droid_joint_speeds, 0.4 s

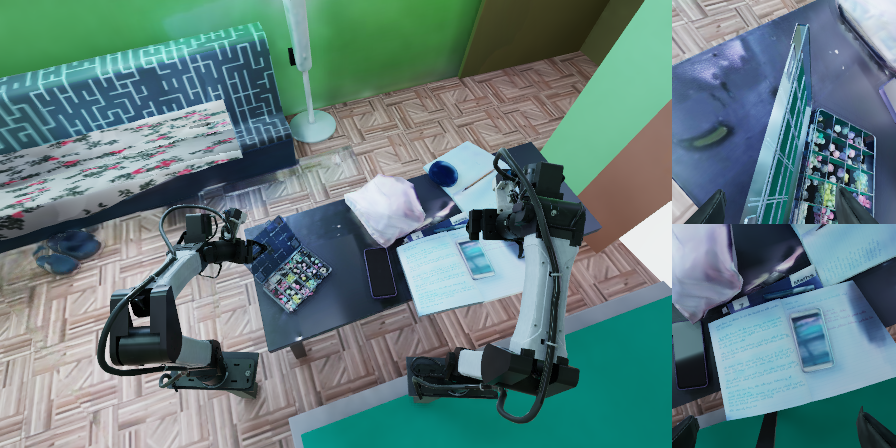R joints -12 78 99 -84 -6 -11, 277 -349 310, 47 1 -88, 2 -100 0, 92. L joints 6 83 42 -18 40 7, 326 236 94, 47 -60 -65, -35 -80 48, 63. Camera -142 -20 993, 52 2 -85, 3 -100 -1

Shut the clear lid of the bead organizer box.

[0.00, 0.00, 0.00, 0.00, 0.00, 0.00, 0.00, -0.11, 0.55, 0.90, -1.07, 0.04, 0.61, 0.31]
